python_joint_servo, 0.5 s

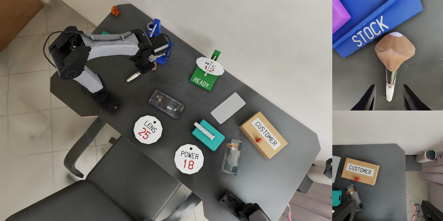R joints -13 77 99 -84 -6 -12, 278 -444 314, 47 1 -88, 1 -100 0, 92. L joints -23 88 53 -58 -7 -10, 221 332 53, 0 15 -99, -24 -96 -14, 40. Camera -6 7 952, 15 12 -98, 63 -78 0
right.servo_j([-0.222, 1.344, 1.736, -1.468, -0.098, -0.211])
right.gripper.move(0.092)
left.servo_j([-0.409, 1.530, 0.919, -1.013, -0.120, -0.170])
left.gripper.move(0.040)

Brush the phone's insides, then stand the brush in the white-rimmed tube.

left.servo_j([-0.406, 1.579, 0.821, -0.853, -0.115, -0.139])
